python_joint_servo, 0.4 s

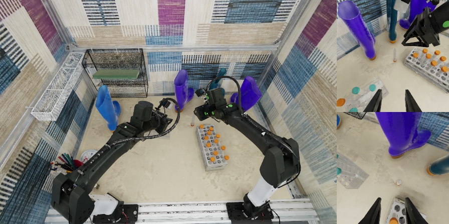R joints 24 98 86 -33 -4 -3, 436 -103 203, 60 34 -73, 47 -88 -2, 35. L joints -31 77 68 -21 13 9, 344 60 268, 60 -62 -51, -72 -69 -1, 31. Camera -114 60 889, 62 0 -78, -2 -100 -1
right.servo_j([0.411, 1.714, 1.495, -0.577, -0.065, -0.046])
right.gripper.move(0.035)
left.servo_j([-0.540, 1.347, 1.190, -0.375, 0.229, 0.158])
left.gripper.move(0.031)

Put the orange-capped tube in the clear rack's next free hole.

right.servo_j([0.451, 1.911, 1.610, -0.685, 0.112, 0.162])
right.gripper.move(0.036)
